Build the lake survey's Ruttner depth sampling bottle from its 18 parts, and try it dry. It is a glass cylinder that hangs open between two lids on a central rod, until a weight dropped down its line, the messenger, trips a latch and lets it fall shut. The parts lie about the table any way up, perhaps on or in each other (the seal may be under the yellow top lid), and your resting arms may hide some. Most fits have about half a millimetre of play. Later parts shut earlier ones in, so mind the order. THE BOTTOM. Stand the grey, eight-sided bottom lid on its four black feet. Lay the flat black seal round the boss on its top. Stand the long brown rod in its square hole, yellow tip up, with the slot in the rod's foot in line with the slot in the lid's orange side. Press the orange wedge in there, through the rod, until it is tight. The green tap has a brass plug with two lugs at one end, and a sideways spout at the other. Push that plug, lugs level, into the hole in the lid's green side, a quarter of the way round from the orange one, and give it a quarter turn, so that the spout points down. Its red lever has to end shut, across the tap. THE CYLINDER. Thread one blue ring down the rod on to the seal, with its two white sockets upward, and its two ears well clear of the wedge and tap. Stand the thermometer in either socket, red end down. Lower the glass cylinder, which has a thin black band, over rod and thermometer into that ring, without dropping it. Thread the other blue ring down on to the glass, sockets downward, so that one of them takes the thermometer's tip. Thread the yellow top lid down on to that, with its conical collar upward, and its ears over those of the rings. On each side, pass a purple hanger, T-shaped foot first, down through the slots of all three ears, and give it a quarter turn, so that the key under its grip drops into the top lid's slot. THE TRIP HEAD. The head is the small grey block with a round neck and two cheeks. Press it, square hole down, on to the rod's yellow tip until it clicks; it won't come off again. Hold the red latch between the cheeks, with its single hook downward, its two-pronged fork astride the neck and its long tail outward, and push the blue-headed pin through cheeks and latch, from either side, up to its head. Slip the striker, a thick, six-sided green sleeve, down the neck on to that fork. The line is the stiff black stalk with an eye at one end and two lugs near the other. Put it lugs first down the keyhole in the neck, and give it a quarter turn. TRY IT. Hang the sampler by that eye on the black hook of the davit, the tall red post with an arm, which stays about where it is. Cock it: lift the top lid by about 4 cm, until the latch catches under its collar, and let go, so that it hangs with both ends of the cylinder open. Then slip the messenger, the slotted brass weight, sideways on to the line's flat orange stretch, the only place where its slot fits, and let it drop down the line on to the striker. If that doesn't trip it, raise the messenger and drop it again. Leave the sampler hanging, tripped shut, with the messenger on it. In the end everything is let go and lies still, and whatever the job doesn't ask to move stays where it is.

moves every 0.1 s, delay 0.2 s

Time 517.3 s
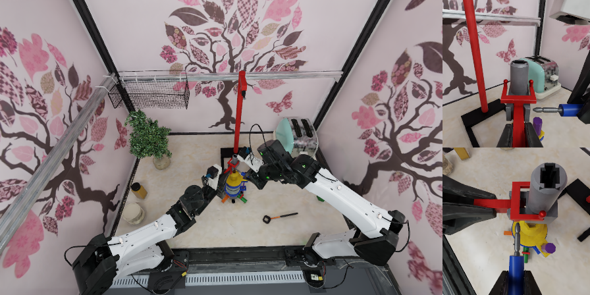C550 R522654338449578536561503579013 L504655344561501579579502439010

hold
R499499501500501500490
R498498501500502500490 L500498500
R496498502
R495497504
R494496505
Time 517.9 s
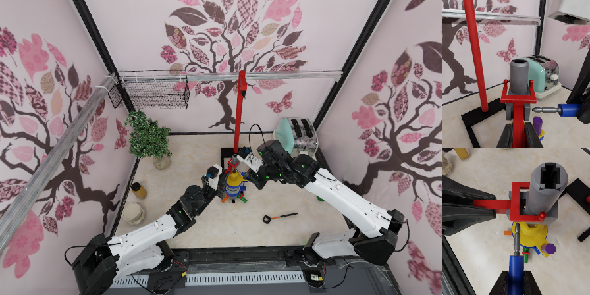C550 R521654338449578536561503579013 L504655344561501580580502439010

R493496506
R494497504
R496499502
R498499501
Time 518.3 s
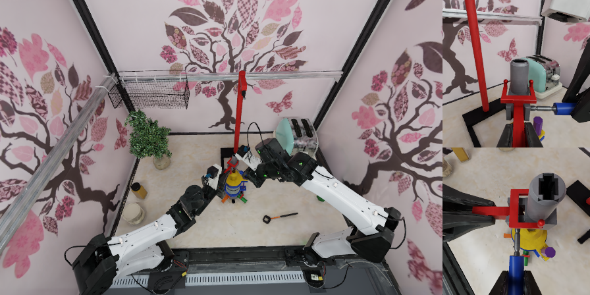C550 R520653340449578536561504579013 L503655344560501580580502440010

R498499501
R498499501
R498499501
R498499501
R499499501
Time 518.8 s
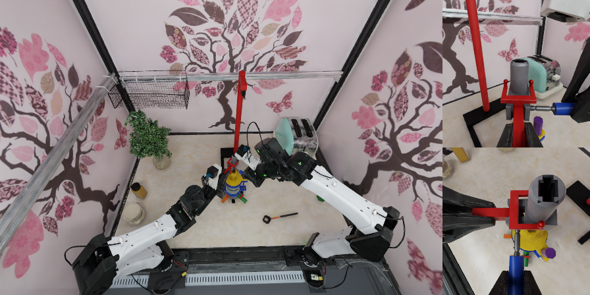C550 R520653340449578536562504579013 L503655344560501580580502440010

hold
hold
hold
hold
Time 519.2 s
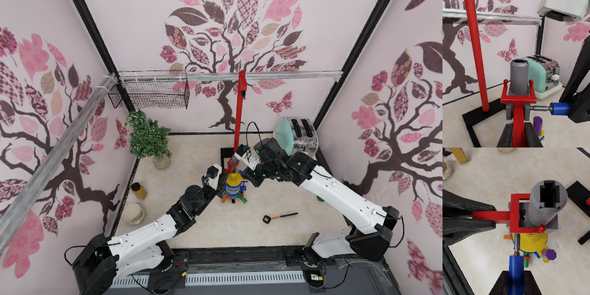C550 R519653340450578537562504578013 L504655344560501580580502440010

R499500502501501500490
R497499502501502499490 L500499501
R495499504
R494500505
R495500505
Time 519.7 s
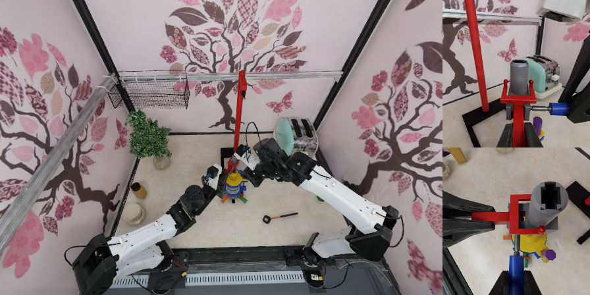C550 R519653340450578538563503577013 L504655344560501580580502440010

R495500505
R494500506
R493500507
R496500505
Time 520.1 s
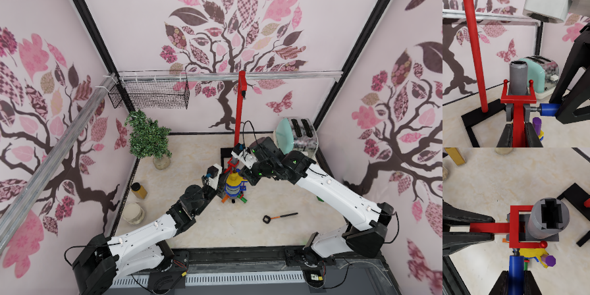C550 R516653342451578538564502577013 L504655344561501580580502439010

R496500505
R496500505
R497500504
R498500502
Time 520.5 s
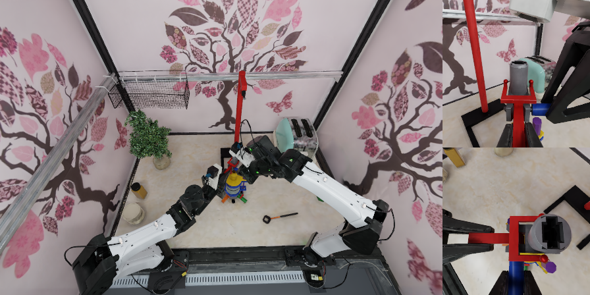C550 R514653343451578538564502577013 L504655344561501580580502439010

hold
hold
hold
R500500501500500500526 L500500500501500500526
R500500501500500500526 L500500500500500500526
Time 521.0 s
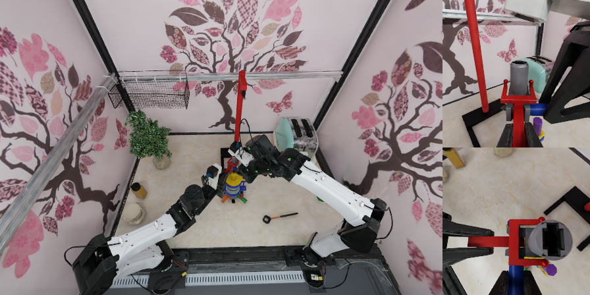C550 R514653344451578538564502577013 L504655344560501580580502440010

R500500501500500500521 L500501500500500500520
L500504500
R501499498 L499505500
R501499498 L499505500
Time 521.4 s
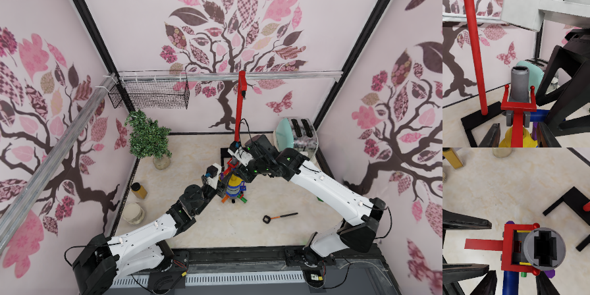C550 R514653345451578539564502577037 L504653344561499579579501439034

R501499498 L500505500
R501500498 L499505500
L499505500
L500505500
L500505500
R510493492498500498500 L500504500
R519487485496501496500 L500503500
R531478488496510496513 L500503500
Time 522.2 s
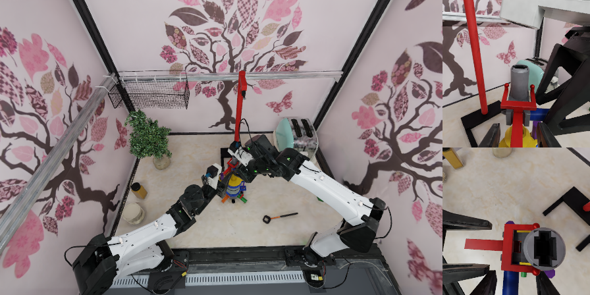C550 R514653345452578539564502577037 L504654344561500579579501439034

R541473493497518498513 L500502500
R557486499496530497507
R570501504495538495500
R576515505494543494500
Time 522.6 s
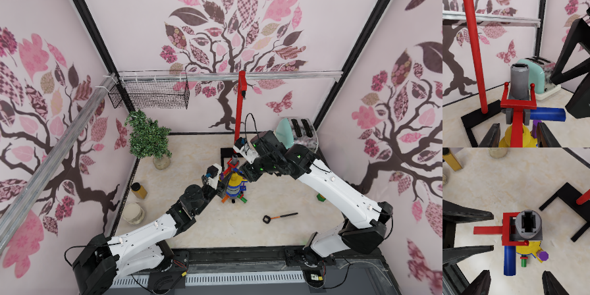C550 R520646342455579541570503571050 L504654344561500579579502439034

R577524504494545493500
R574530505494546494500
R572530507496546496500
R571533508497546496500
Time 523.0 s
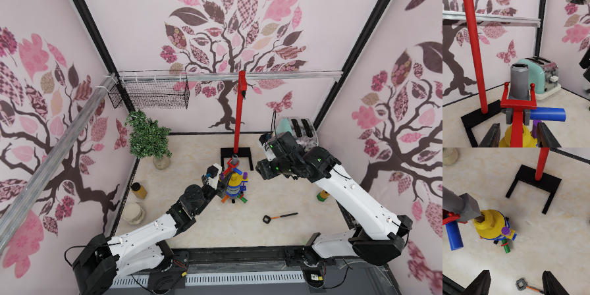C550 R542647344479582553594503533050 L504654344561500579579502439034

R570534508498546496500
R568534506500546497500
R566533506501546497500
R563532506503546498500
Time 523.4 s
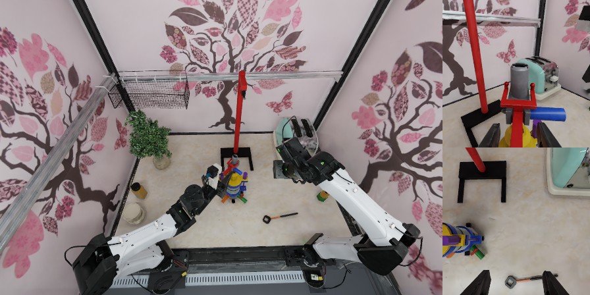C550 R560656347503584554600501494050 L504654344561500579579502439034

R561531508505546498500
R561532506506546497500
R561532504506546496500
R561534502507546494500
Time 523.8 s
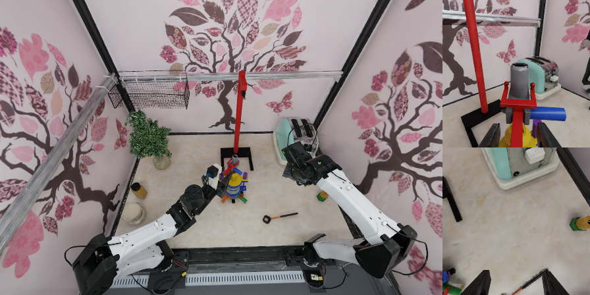C550 R578667349527584547587500451050 L504655344561500579579502439034

R560536501508545493500
R560538499508545491500
R559538499509545490500
R558542499508540489500
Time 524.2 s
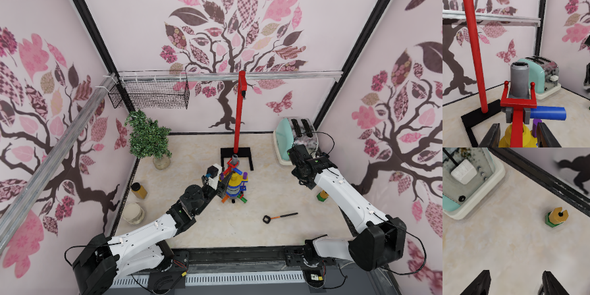C550 R595678350548581534556502417050 L504655344561501579579502439034

R557545498506535488500
R549543494503525489500
R540538491500517491500
R530529488498510493500
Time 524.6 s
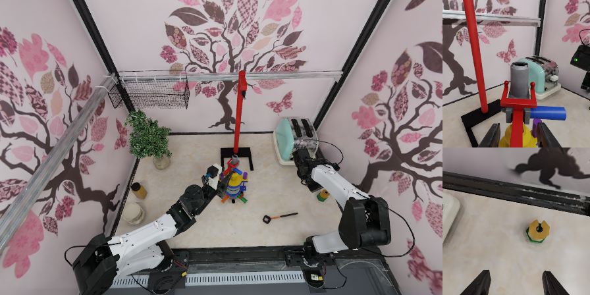C550 R611692352563576516520504402050 L504655344561501579579502439034

R524523486496506494500
R516515488495503494500
R510509489494501494500
R507505490494501495500
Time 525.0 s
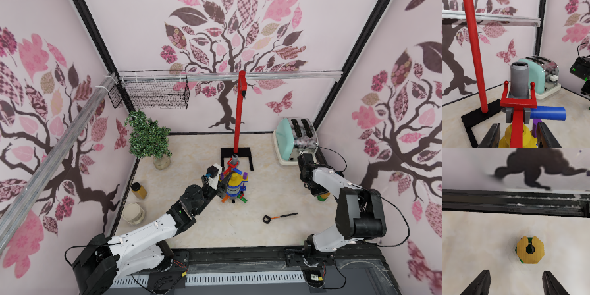C550 R619701350566574510508506400050 L504655344561501579579502439034

R507504489493500495500
R506504488493500495500
R506504488493500495500
R505504488493501496500 L494500494499499502500
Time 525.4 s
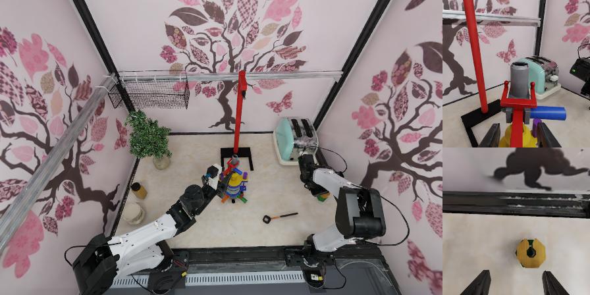C550 R620702351567573510508507401050 L504655344561501579579502439034

R504503491495501497500 L488501489498498503500
R503501494496500499500 L485497485498499502500
R501501495 L484494485
R500500497 L487495487499499501500
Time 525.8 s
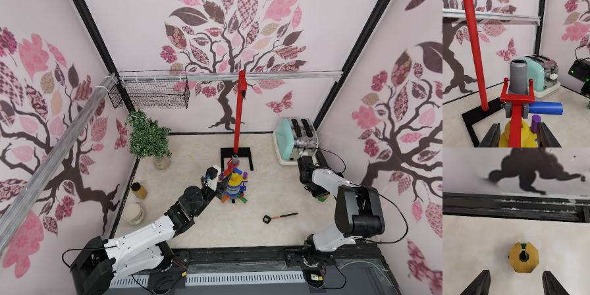C550 R621703349570571507507502400050 L502654341561501579579502439034

L489497487500499501500
L493501492
L495503497
L497503501
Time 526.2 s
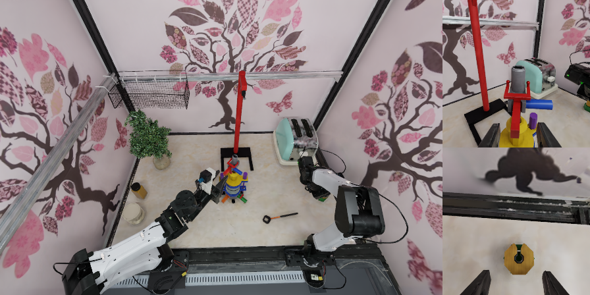C550 R622703348570571505507500400050 L499651337561499579579501439034

L498503501
L498502501
L498501501
hold
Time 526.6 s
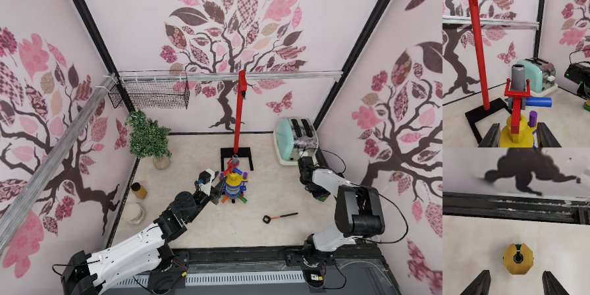C550 R622703348570571505508500400050 L498651336561500579579501439034

hold
hold
hold
L499498500
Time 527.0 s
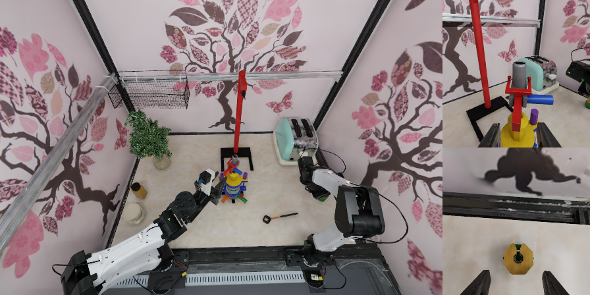C550 R622703348570571505508500400050 L498652337560501580580502440034

L500498500
L500498500
L500498500
L500498500
L500498500
L500498500
L500498499
L500498499
L500498500
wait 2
R503504506502498499500
R506509511504496499500
R511516509504497499500
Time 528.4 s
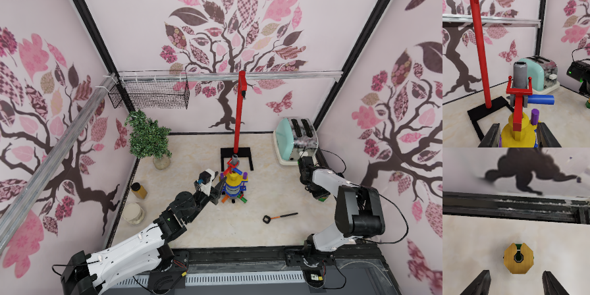C550 R622703348570571506508500400050 L498652337560501580580502440034

R514520505502498500500
R514521503
R512522502500499500500
R509521501499500500500
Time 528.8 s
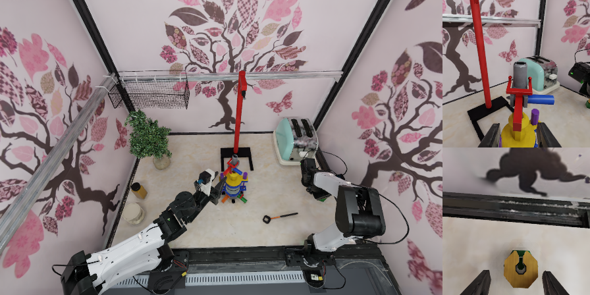C550 R625707348570571508510502400050 L498652337560501580580502440034

R507518500498500500500
R505513501
R503509500
R502508500
